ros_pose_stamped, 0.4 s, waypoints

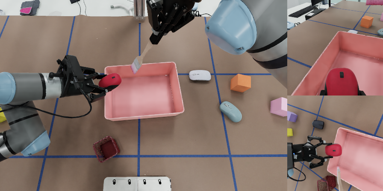R 491 -53 386, -21 42 -88, 33 -82 -47, 6. L 473 115 161, 34 -69 -64, -90 -44 0, 56. Camera 228 -18 684, 34 -1 -94, -1 -100 1
right_pose: {position: {x: 0.4907, y: -0.0531, z: 0.3863}, orientation: {x: -0.951, y: -0.189, z: 0.065, w: 0.236}}
right_gripper: {position: 0.0060}
left_pose: {position: {x: 0.4732, y: 0.1152, z: 0.1611}, orientation: {x: 0.768, y: -0.478, z: 0.364, w: 0.223}}
left_gripper: {position: 0.0562}

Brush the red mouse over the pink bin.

right_pose: {position: {x: 0.4909, y: -0.0526, z: 0.3870}, orientation: {x: -0.950, y: -0.193, z: 0.063, w: 0.237}}
right_gripper: {position: 0.0002}
left_pose: {position: {x: 0.4731, y: 0.0221, z: 0.2095}, orientation: {x: 0.737, y: -0.481, z: 0.400, w: 0.257}}
left_gripper: {position: 0.0163}
